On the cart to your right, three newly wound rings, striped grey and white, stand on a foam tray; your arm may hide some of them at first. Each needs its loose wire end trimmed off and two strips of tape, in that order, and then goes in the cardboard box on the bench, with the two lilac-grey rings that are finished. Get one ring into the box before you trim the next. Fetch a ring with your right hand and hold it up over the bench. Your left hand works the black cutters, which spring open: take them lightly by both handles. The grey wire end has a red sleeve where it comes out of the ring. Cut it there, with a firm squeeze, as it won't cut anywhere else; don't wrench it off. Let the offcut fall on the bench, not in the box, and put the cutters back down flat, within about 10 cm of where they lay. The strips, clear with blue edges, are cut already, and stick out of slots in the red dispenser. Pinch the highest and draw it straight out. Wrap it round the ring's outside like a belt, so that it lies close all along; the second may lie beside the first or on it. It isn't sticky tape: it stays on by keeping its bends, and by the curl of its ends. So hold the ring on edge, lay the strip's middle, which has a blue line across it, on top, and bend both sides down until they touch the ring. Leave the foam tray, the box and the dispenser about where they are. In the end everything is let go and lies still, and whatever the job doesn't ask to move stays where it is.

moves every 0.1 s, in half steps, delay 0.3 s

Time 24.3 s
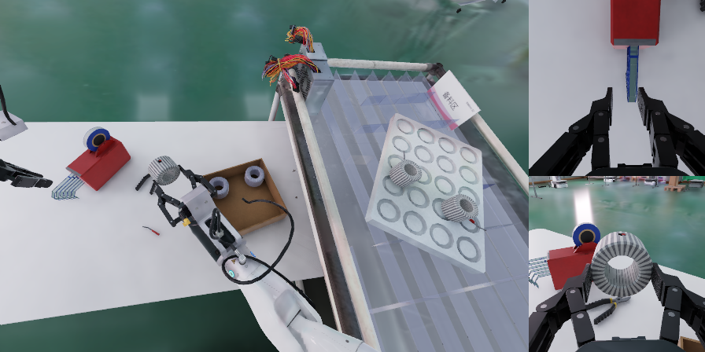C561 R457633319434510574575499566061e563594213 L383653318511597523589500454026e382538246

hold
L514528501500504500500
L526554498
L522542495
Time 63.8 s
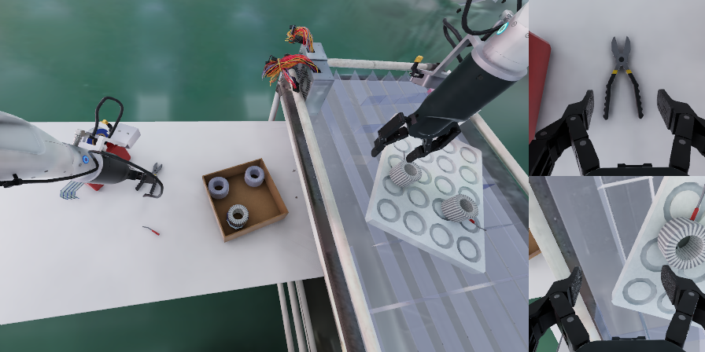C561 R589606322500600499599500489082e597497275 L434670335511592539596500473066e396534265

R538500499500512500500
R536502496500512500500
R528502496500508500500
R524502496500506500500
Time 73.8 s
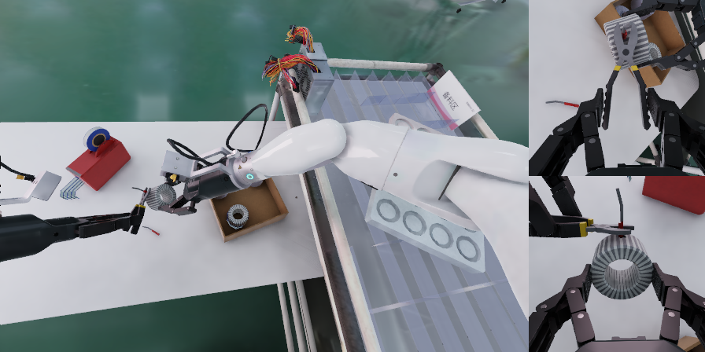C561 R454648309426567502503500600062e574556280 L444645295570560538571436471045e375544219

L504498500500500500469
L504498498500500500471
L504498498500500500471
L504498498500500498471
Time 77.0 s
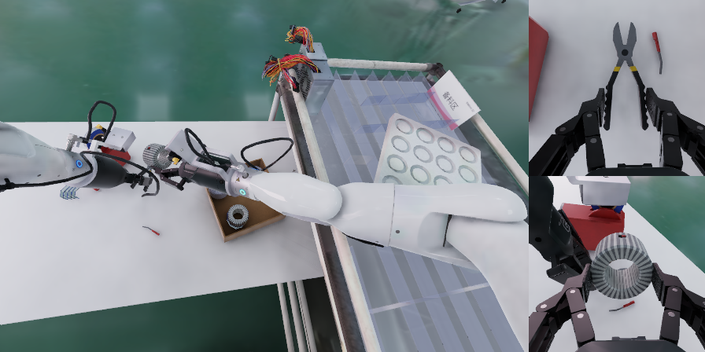C561 R450637334422541547547489588062e577569265 L434673333512591538597497476043e394537262

R523502425507526522490e437552303 L504512502500500500518
R522502411509522523490e458520353 L502504498500500500518
R523470427519518521490e461512371 L500504496498500500511
R507466430517512519490e463508387 L494472498
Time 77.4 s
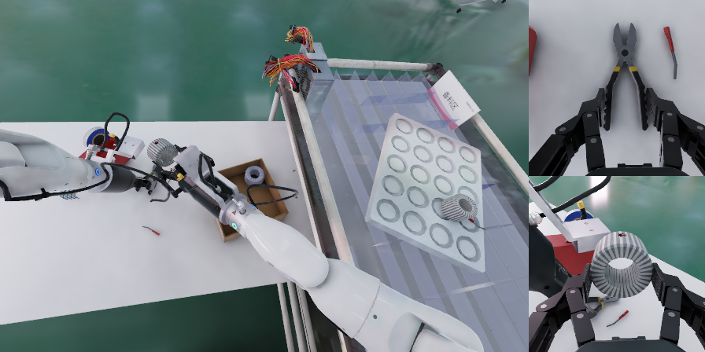C561 R453636331430527566568497574062e569591230 L433681335510592539597500475047e400544264

R485476425511502515490e472504416 L492440501
R480484443508496507490e483502451 L488426505
R488496475 L488452501
L470464494498504502465e473474484
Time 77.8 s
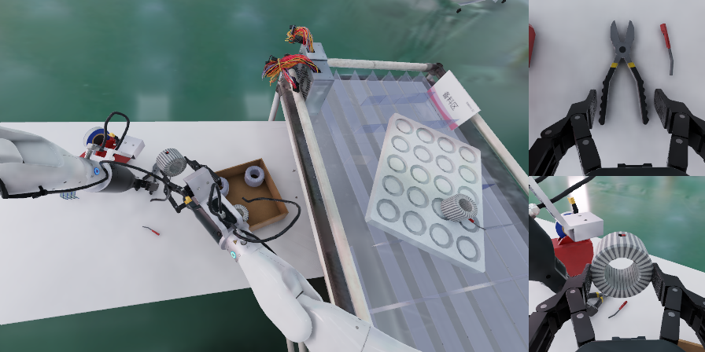C561 R459635325436518575576501565061e566593217 L433678334510592538597500475060e399542264

L453462483496506502465
L441452484496502502476
L465470488498502500493
L461482483496502500500
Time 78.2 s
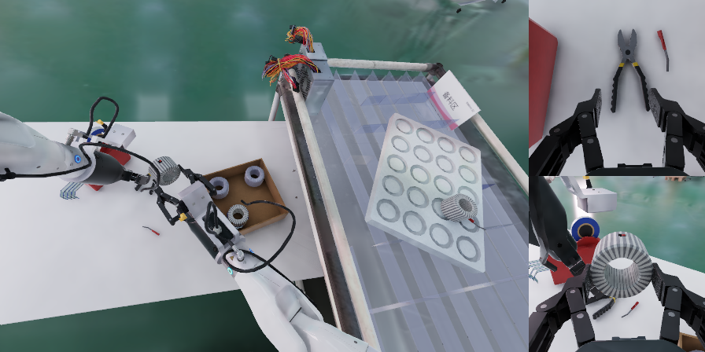C561 R457634320434515574575499566061e564593211 L429668333510592537596501471041e393534262

L447480478494506502500
Re507500511 L429472481494504502500
Re507500513 L453482485
R504500504 L457482485496500500500
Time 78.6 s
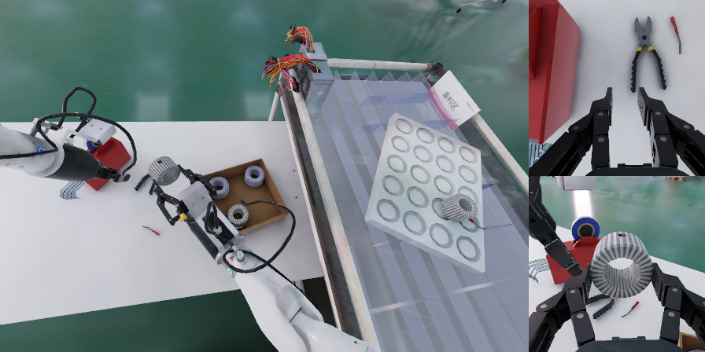C561 R457634320434516574575499566061e564593211 L420662330511593534594501467027e388528258

R502500502 L447476478496508502500
R500500500 L431472477496504502500
L455482485
L457482485496502500500
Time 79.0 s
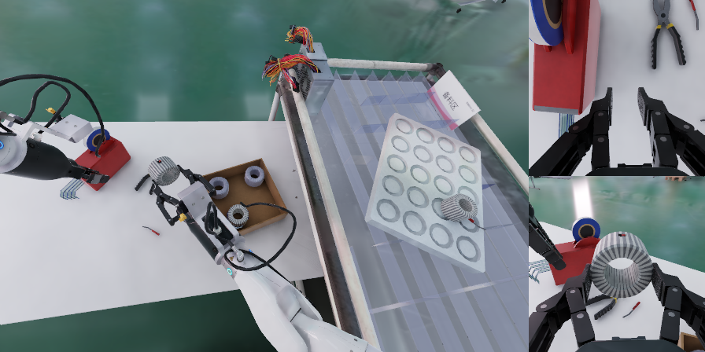C561 R457634320434515574575500566061e565593212 L409658326511595530592501462027e384525253

L449478481496508500500
L443476482496504500500
L457480485
Re505500512 L478488493498500500500
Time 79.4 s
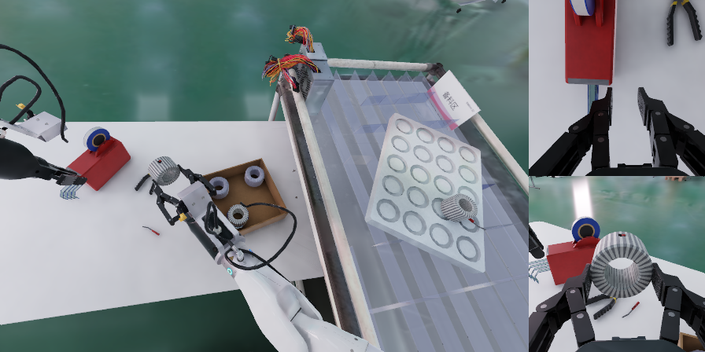C561 R457634320434515574575500566061e565593213 L399654322512596527590501457027e381524249

Re507500513 L486508501
L491520507498502500500
L492522505
L496518506498502500500
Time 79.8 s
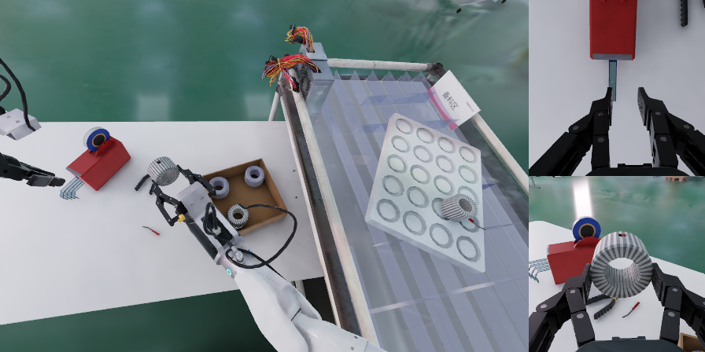C561 R457634320434515574575499566061e565593214 L391651319512596525590501456027e380523247

L496514504
L498512504
L496514502
L496514502498502500500
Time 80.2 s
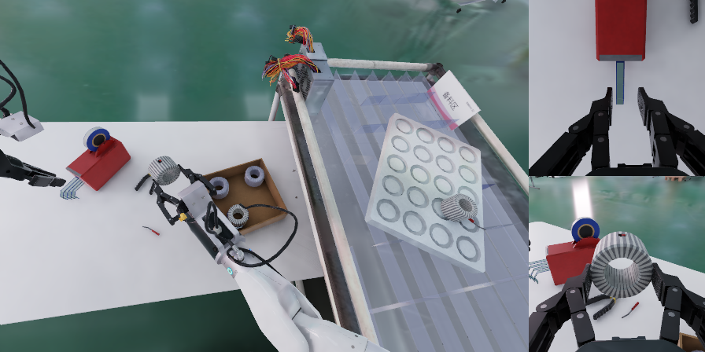C561 R457634320434515574575500566061e566593214 L389655320512596524589501454027e382526250

L496512504
Re505500512 L500506504
Re505500512
R504502502
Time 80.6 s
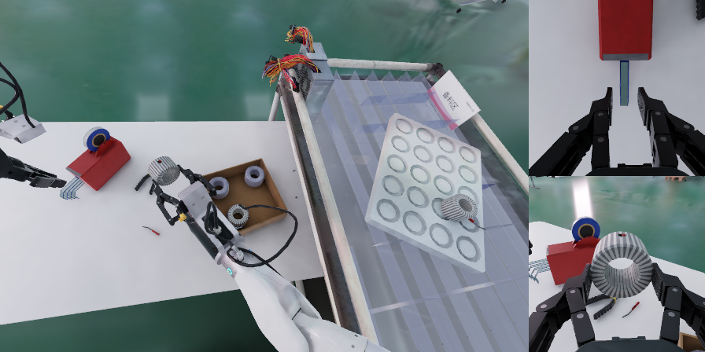C561 R457634320434515574575500566061e566593214 L387657321512597523588501453027e383529252

hold
hold
hold
hold
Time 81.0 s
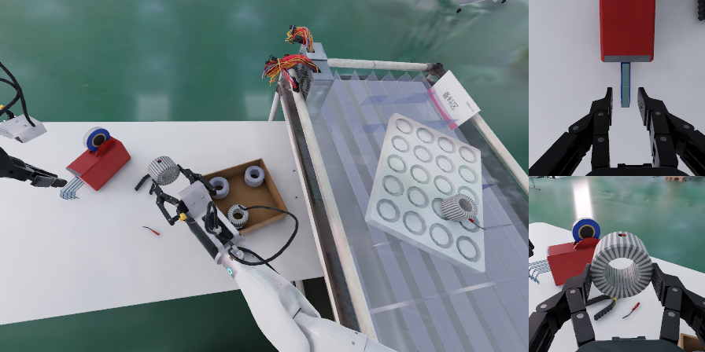C561 R457633320434515574575500566061e566593215 L387658321512597523588500453027e384530253

hold
hold
hold
L500526498
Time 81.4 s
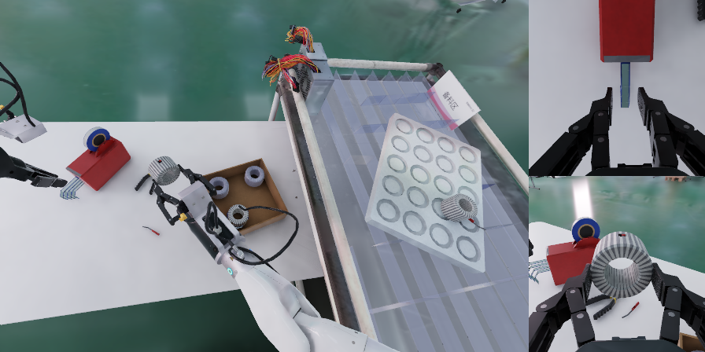C561 R457634320434515574575500566061e567593216 L387658321512597523588500453027e384530253

L500554498
L500546498
L502524504
L499508508502500500481
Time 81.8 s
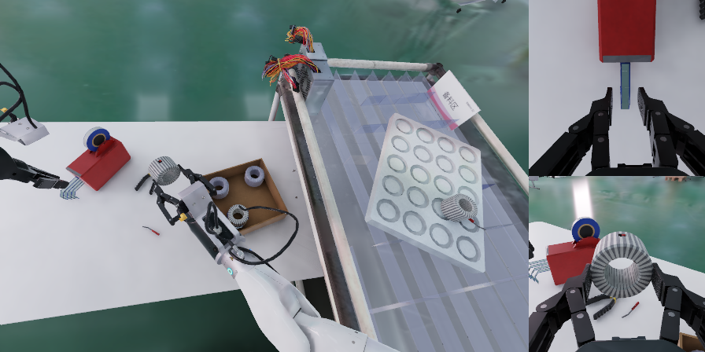C561 R457634320434515574575500566061e567593216 L387662321512597522588500453027e385532253

L500502502502500500481
L498498502502500500488
L496500502
L496500502
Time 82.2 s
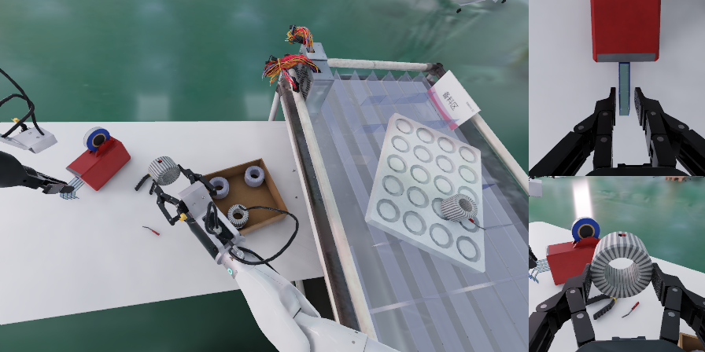C561 R457634320434515574575500566061e567593216 L388667321512597523588500453015e387536254

hold
L488500477
L475500456
L462502439
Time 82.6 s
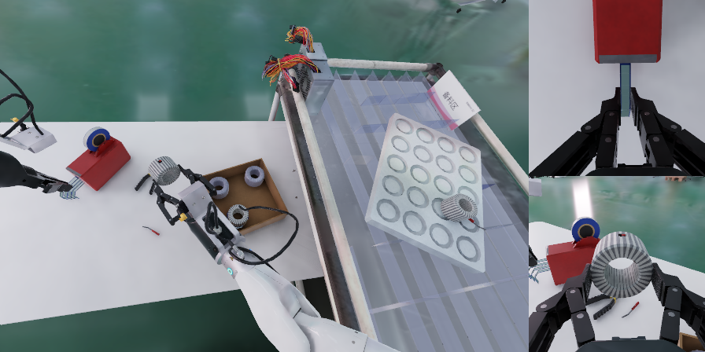C561 R457634320434515574575500566061e567593216 L387666321512597523588500453010e386536253

L462502437
L468500446
L467494448
L466488444
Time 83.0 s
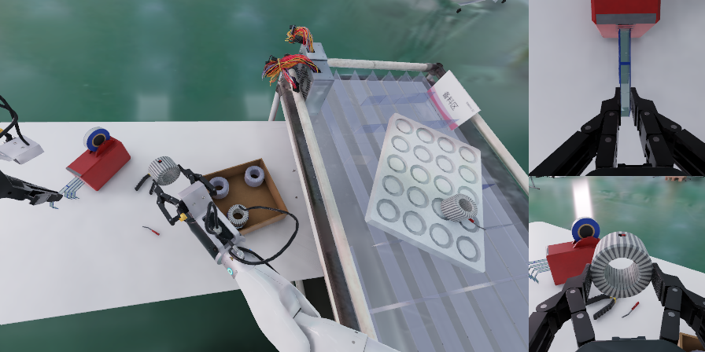C561 R457634320434515574575500566061e567593216 L383667312513596523588500453010e381534246

L467490450
L482448475
L496402498
L505384508
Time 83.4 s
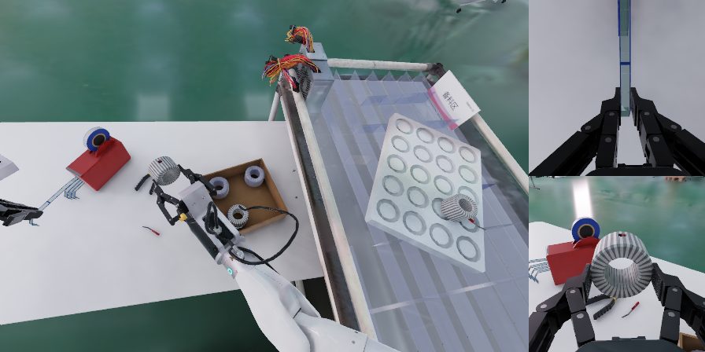C561 R457634320434515574575500566061e567593216 L377665300512597523588500453010e376530236

L516388503498504500500
L545406515496510500500
L570424529496514500500
L578450533496516498500
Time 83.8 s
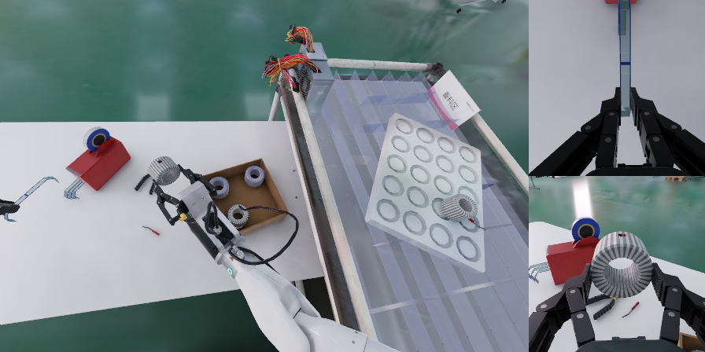C561 R457634320434515574575500566061e567593216 L377646300513596523588500453010e373521230

L566472530498512498500
L562482526496510498500
L543486517498508500500
L545488521498508500500
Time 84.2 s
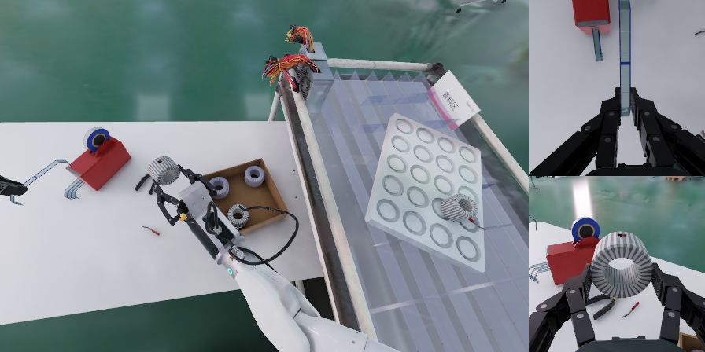C561 R457634320434515574575500566061e567593216 L390633305516597519584497446010e374516235

L555488524498510498500
L566486530498510498500e523504546
L545490519498506498500
L545492517498508498500
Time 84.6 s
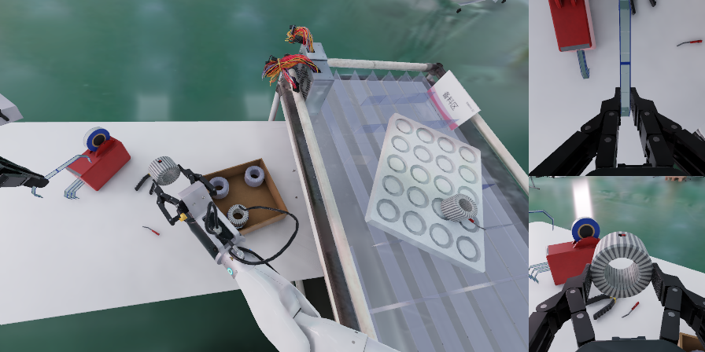C561 R457634320434515574575500566061e567593216 L401630309518597516581495441010e377515242

L553490520496508498500
L570486529496510498500
L547488523498508498500
L547490519498508498500
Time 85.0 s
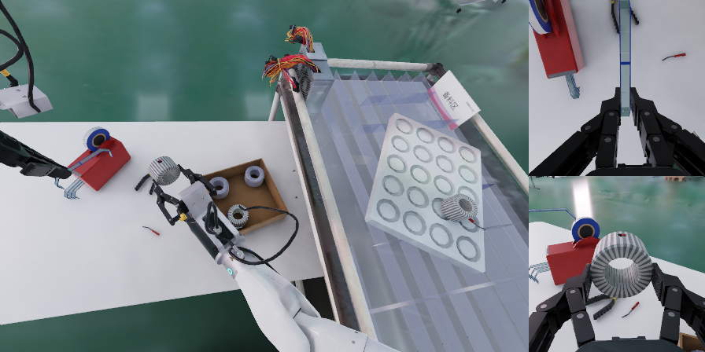C561 R457634320434515574575500566061e567593216 L412628313520597513577493437010e381515249

L555488524498508498500
L570484529498510496500
L547488521498506498500
L549490513498506498500
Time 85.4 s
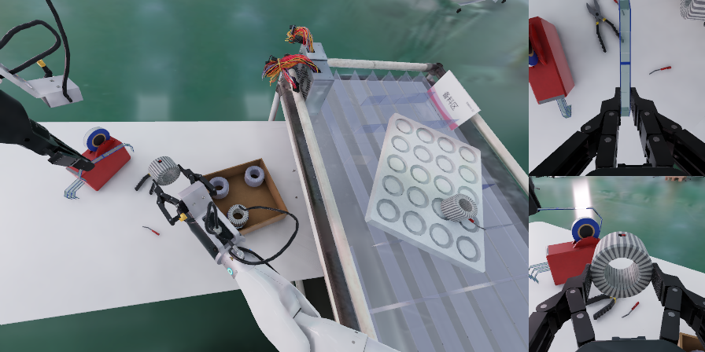C561 R457634320434515574575500566061e567593216 L423626318522597510573491433010e387515258

L557490512498508498500
L563488512498508496500
L547490509500506498500
L534494496
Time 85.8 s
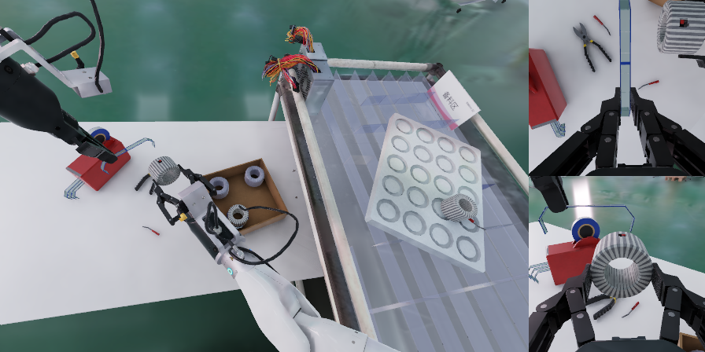C561 R457634320434515574575500566061e567593216 L434624321524597508570488429010e393514265

L527496488
L519498487
L513498491500502500500
L511498493
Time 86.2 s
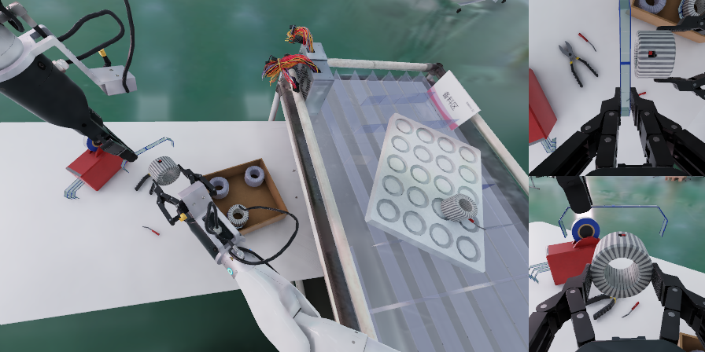C561 R457634320434515574575500566061e567593216 L444623321526596506567487427010e397513269

L511498493
L511498493
L508498497
L508500497
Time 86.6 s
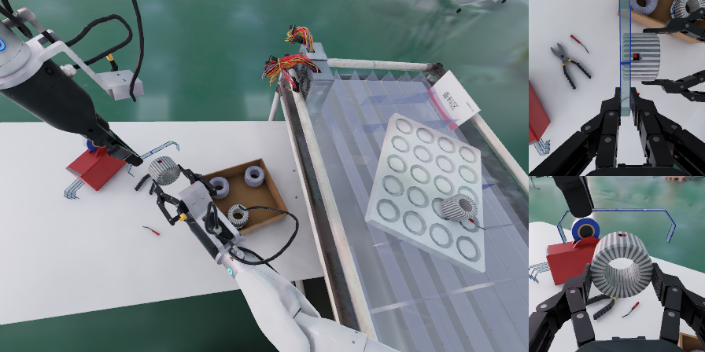C561 R457634320434515574575500566061e567593216 L447622319526596506566486426010e396513268

L504500498
hold
L498498504
L498498504
